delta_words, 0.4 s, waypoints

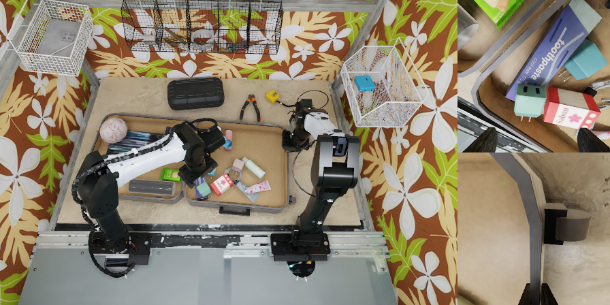R 252 906 504, -15 99 7, 98 15 -8, 9. L -82 837 354, 5 100 0, 72 -4 69, 72. Camera 958, 2 88 47, 100 -2 0

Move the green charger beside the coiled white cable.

R close 4 L right 5 near 8 ccw 2 tipleft 3 close 1
